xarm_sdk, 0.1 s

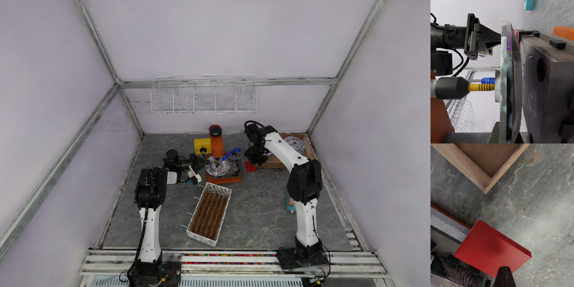R 409 -180 117, 6 3 -100, -82 -57 -7, 0. L 448 56 119, 0 -100 0, 3 0 -100, 6. Camera -93 58 882, 66 -5 -75, -10 -99 -2
right.set_servo_cartesian([409.3, -179.9, 117.4, -176.1, -0.5, -55.0])
right.set_gripper_position(0)
left.set_servo_cartesian([448.0, 56.4, 119.1, -90.2, 1.8, -179.9])
left.set_gripper_position(53)

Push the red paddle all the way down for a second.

right.set_servo_cartesian([409.3, -179.9, 117.4, -176.0, -0.6, -54.9])
left.set_servo_cartesian([451.1, 53.5, 97.4, -90.5, -0.3, -179.1])
left.set_gripper_position(0)
